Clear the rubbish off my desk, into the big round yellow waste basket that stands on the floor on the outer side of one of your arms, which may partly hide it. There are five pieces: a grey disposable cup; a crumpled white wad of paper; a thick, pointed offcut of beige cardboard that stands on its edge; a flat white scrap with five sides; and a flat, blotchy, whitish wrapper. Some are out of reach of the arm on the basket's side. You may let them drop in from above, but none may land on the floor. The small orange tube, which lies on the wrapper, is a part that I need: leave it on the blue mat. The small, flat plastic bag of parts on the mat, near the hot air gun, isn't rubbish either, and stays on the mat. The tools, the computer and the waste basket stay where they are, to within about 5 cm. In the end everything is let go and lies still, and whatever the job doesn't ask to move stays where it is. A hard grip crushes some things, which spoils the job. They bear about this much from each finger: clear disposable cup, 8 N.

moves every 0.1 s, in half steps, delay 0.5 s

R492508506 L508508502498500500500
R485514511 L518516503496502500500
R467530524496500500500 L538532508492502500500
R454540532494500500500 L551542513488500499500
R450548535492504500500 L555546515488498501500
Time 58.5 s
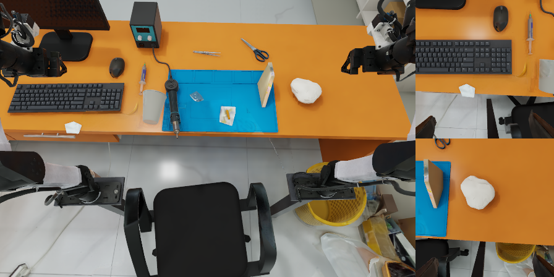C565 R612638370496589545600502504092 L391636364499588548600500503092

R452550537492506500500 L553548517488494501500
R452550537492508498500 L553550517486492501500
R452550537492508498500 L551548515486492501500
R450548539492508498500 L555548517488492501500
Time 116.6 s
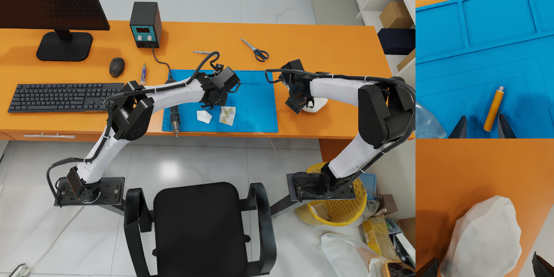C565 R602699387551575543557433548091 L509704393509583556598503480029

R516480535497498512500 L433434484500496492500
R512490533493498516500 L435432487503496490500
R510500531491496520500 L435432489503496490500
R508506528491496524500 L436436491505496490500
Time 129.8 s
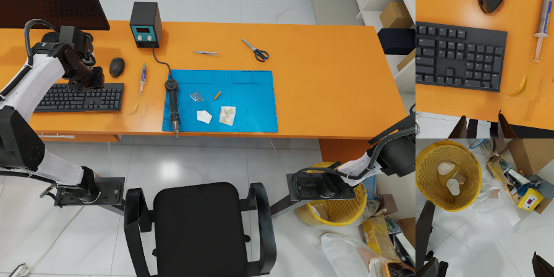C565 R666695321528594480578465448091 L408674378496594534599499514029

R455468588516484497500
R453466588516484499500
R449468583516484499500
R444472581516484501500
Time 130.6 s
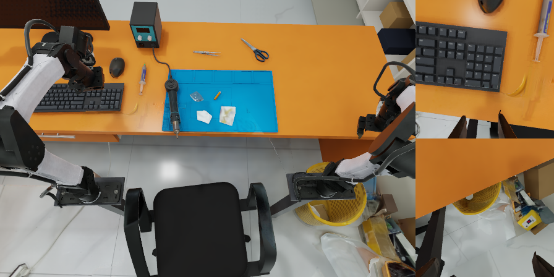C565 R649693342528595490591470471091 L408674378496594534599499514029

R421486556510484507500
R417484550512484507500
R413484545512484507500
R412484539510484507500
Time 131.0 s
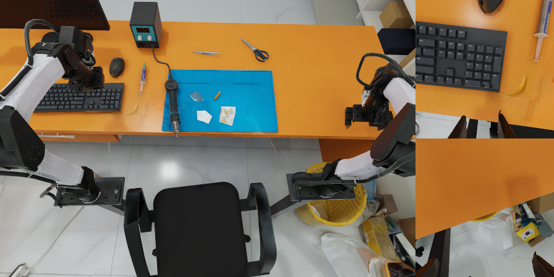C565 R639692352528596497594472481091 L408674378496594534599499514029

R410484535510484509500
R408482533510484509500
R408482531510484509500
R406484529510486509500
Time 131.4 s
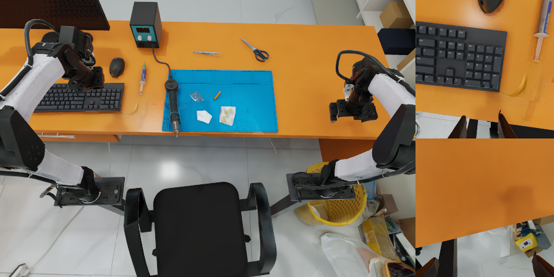C565 R626692358526597503596474493091 L408674378496594534599499514029

R404486527509486511500
R405484525507486510500
R403484521507484510500
R401484521507484510500
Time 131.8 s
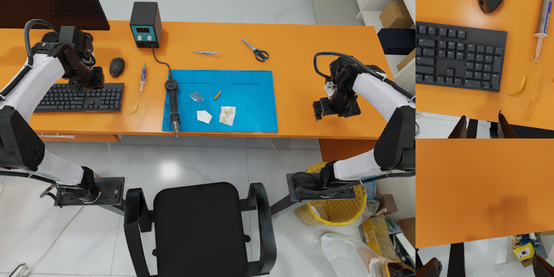C565 R612692361522597507597477506091 L408674378496594534599499514029

R401484517505484510500
R401484519505484510500
R399484517505484510500
R399484517505484510500
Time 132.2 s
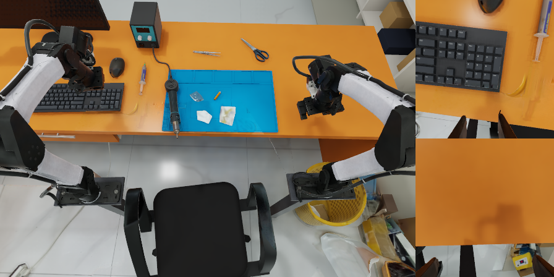C565 R598692363518598511597480517091 L408674378496594534599499514029

R397484517505484512500
R397484517505484512500
R397484517505482512500
R395484516505482512500
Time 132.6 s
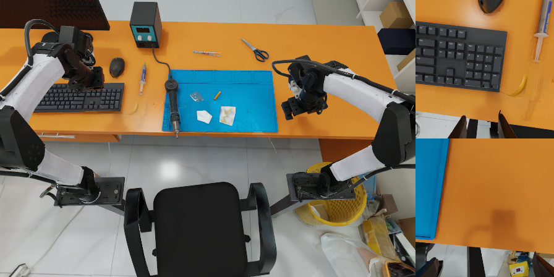C565 R584692364514598513594482528091 L408674378496594534599499514029

R393486514505482514500
R393486512505482514500
R393484510503482512500
R391484510501480512500
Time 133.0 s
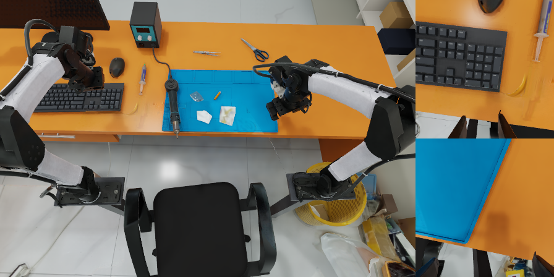C565 R570692365510598515591485539091 L408674378496594534599499514029

R391484510501480512500
R394486506501480512481
R394488504499478512481
R394488502499478512492
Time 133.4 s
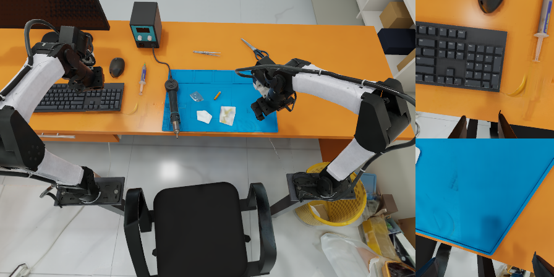C565 R556692367505598517586487549091 L408674378496594534599499514029

R394490500499476510500
R394490498499474510500
R396492498499474510500
R396496498497474510500
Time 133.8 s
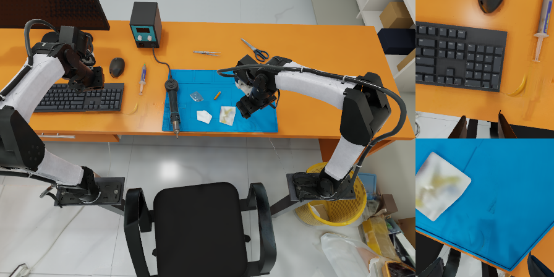C565 R541692369499598518581491557073 L408674378496594534599499514029

R398498497497474510500
R402500495498474508500
R424498490498480508500
R434500490498482508500
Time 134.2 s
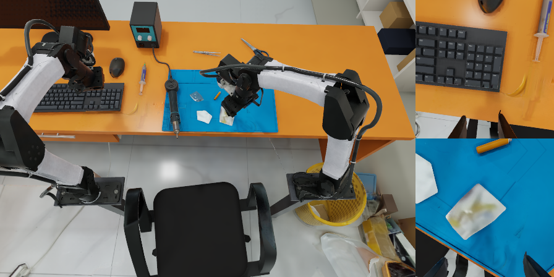C565 R526692370493598518575494566073 L408674378496594534599499514029

R442502491498484506500
R444504493500486506500
R448506489498486506500
R453502487498488506500
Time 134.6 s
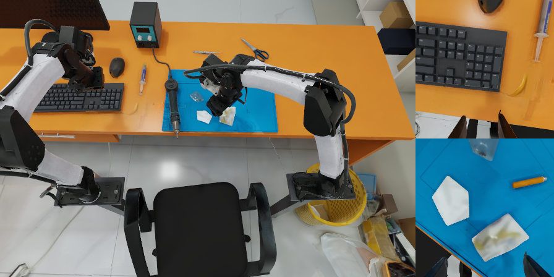C565 R513694371489598515567496574073 L408674378496594534599499514029

R456498490500488506500
R458498490500490506500
R460498490500490506500
R462500490500492506500
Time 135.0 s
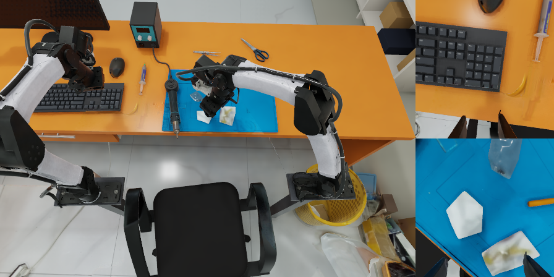C565 R508696371487598514564497577073 L408674378496594534599499514029

R463500488500492506500
R465498488500492506500
R466494490500492506500
R470490490500494506500
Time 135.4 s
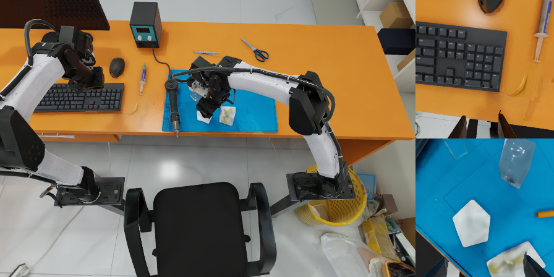C565 R505697372486598514561498579073 L408674378496594534599499514029

R472490491500494506500
R472492491500494504500
R474492491500494504500
R481494489
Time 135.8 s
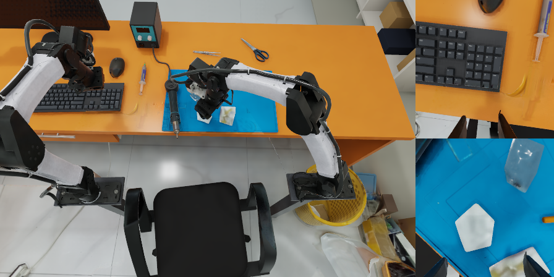C565 R504699371486598513560498580073 L408674378496594534599499514029

R490498491
R496500498
hold
hold
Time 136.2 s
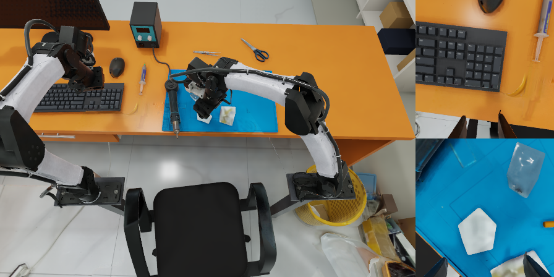C565 R501698371484598513559499581073 L408674378496594534599499514029

hold
hold
R500508500500502500500
R500516500
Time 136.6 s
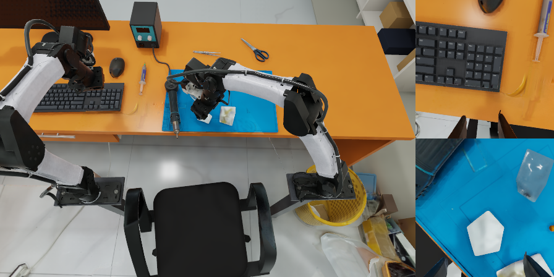C565 R500698370483598512558500581073 L408674378496594534599499514029

R500532500500504500500
R502546500
R510554493496506496500
R515554491496504494500
R515546491496506494500
R515540491496504496500
R512538493496504496500
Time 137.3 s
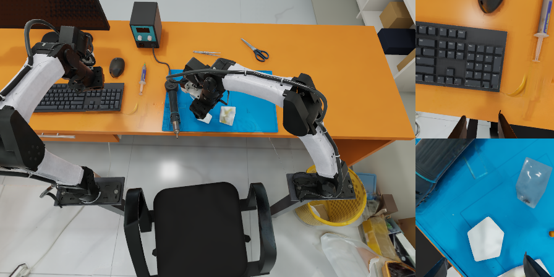C565 R498699372480597514558500581073 L408674378496594534599499514029

R515538491496504494500
R512538493496504496500
R512534493496504496500
R515530491496504494500
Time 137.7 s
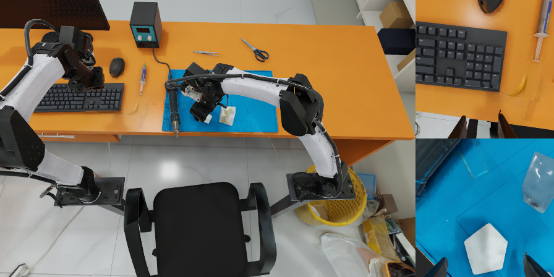C565 R498704371481597514558500581073 L408674378496594534599499514029

R515528491496504496500
R514524493496504496500
R515522491496504496500
R512520493496504496500
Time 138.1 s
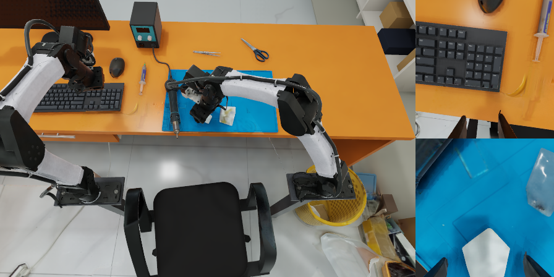C565 R498707371481597514558500581073 L408674378496594534599499514029

R512520493496504496500
R512520493496504496500
R510516493498504496500
R506510496
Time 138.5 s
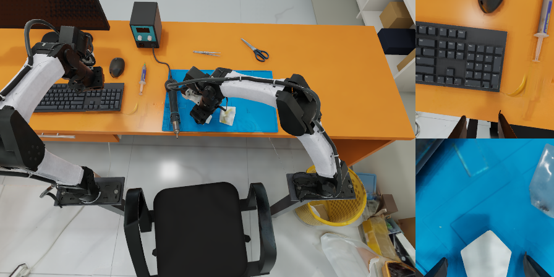C565 R498708371481597514558500581073 L408674378496594534599499514029

R506510496
R506510496
R508510496
R508508496
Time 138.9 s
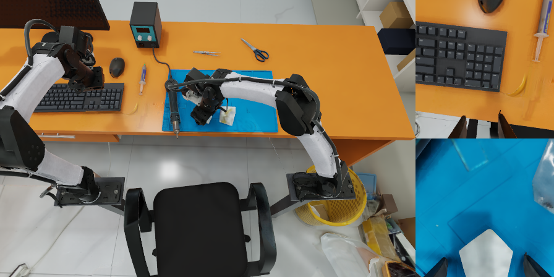C565 R499709371482598513559500581073 L408674378496594534599499514029

R508508496
R506508496
R506508496
R508508496
R506508496
R506506496
R506504496
R506502496
R506500496
R506500496498502498460
R506500496498502498460
R506502496498500498460
R506500496498500498460
R506502496498500498460
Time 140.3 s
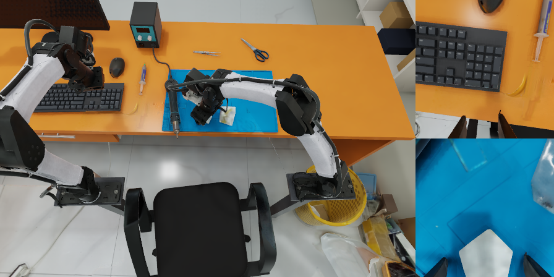C565 R499709371482597514559500581073 L408674378496594534599499514029

R504500498498500498460
R504488498
R502476498
R502454498
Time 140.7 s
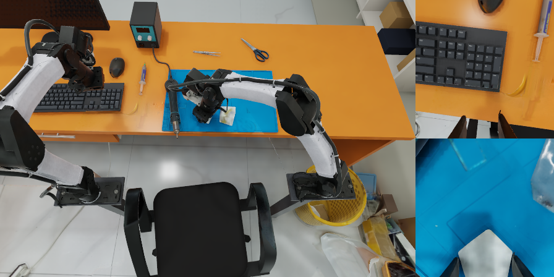C565 R499709371482597514560500580050 L408674378496594534599499514029

R496432504
R485428511506500508490
R473428519509500515490
R473438519509500515490
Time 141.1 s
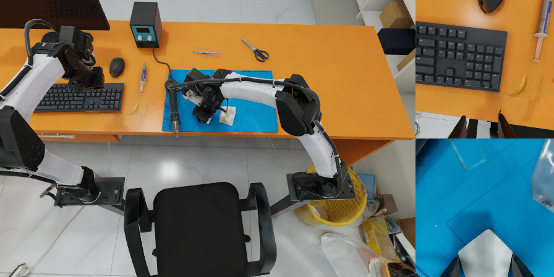C565 R500709370484598512560500580050 L408674378496594534599499514029

R473444519509500515490
R475448519509500515490
R475450517509500515490
R475450517509500515490
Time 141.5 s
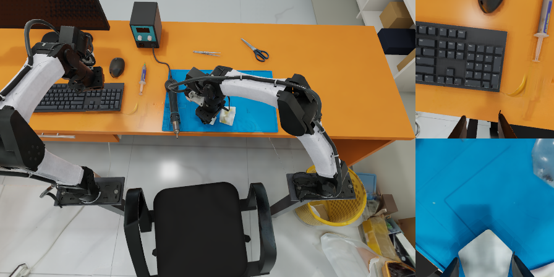C565 R503706368489599509560499580050 L408674378496594534599499514029

R475450517509500515490
R479454515509500513490
R485462511507500510490
R490470507506500506490
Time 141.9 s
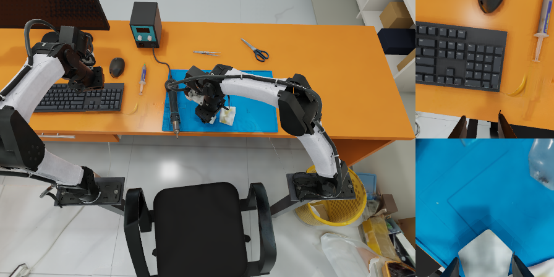C565 R503705368489599509560500580050 L408674378496594534599499514029

R494482506
R498494502
hold
R504502498
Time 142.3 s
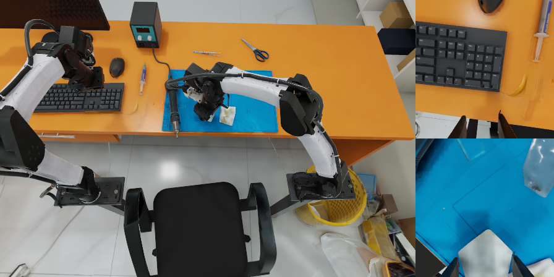C565 R501702370485598511560500580050 L408674378496594534599499514029

R504502498
R504502498
R502502498
hold
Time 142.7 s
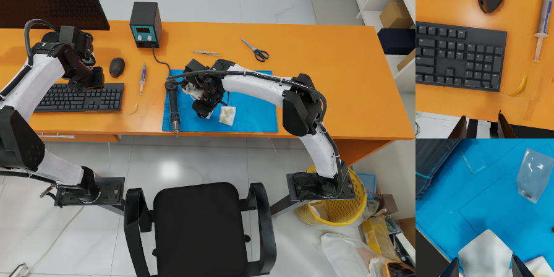C565 R500699370483598513560500580050 L408674378496594534599499514029

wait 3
R510496499500502500490
R518490499500504500490
R548486497500514500490
R576492494498522500490
R588498497498526498490
R600506505498530496490
R604512508498532496490
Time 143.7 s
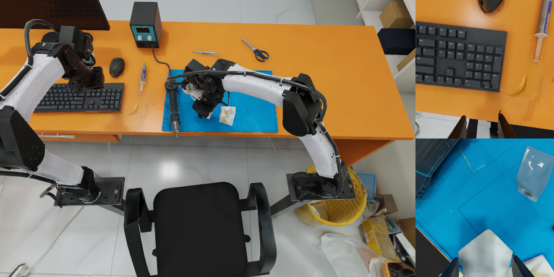C565 R500698370483598513560500580050 L408674378496594534599499514029

R604516506498532494490
R604516506498532496490
R604516504498534496490
R604518504498534496490
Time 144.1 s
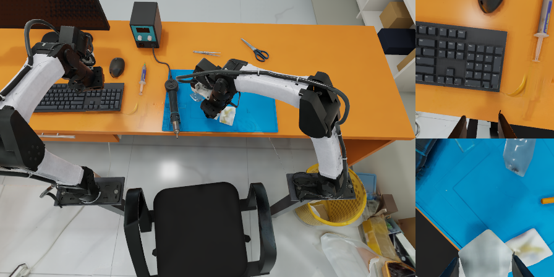C565 R510694368482597515567501574050 L408674378496594534599499514029

R604518502498532494490
R604520502498532494490
R602520501498532494490
R602520499498532496490
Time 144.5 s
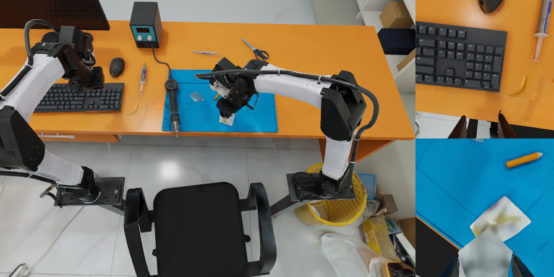C565 R525693367485597517578502563050 L408674378496594534599499514029

R604520498498532496490
R604520498496532494490
R602522497496530494490
R604524496496530494490
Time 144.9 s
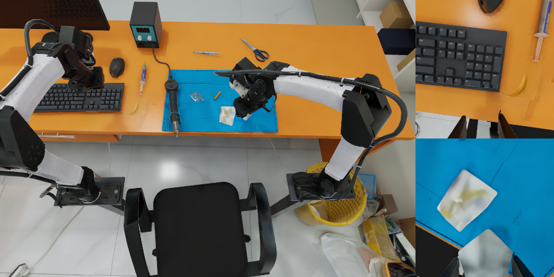C565 R540693367487597519587502550050 L408674378496594534599499514029

R605524492496530494490
R602522493496530494490
R600520493496530496490
R601522491496528496490
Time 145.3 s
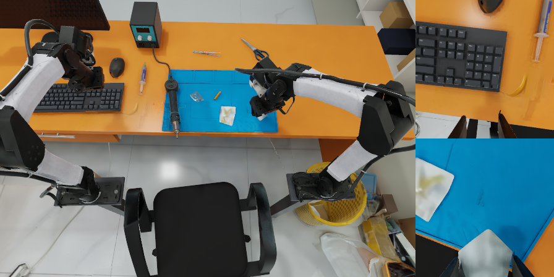C565 R554692367490597521593502536050 L408674378496594534599499514029

R601524487494528494490
R599524485494526494490
R599524483492524496490
R599524481492524496490
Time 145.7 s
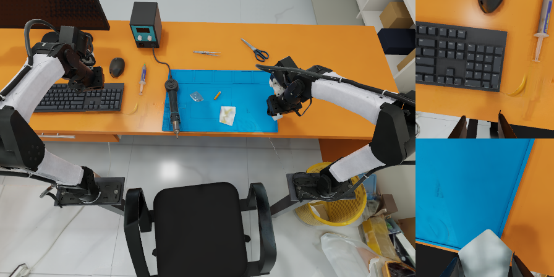C565 R569692367493597522598502520050 L408674378496594534599499514029

R597526479492522496490
R593526477490520495490
R593526475490520497490
R592526473490520497490
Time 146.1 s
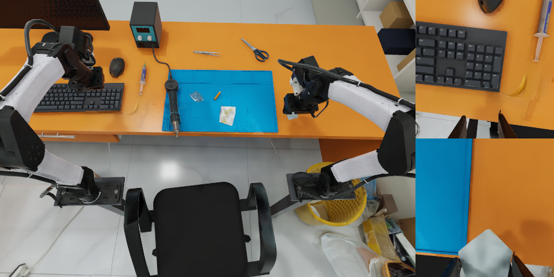C565 R584692367497597524600502503050 L408674378496594534599499514029

R590526471490520499490
R586526467490520501490
R584526462490520501490
R580526460490520501490
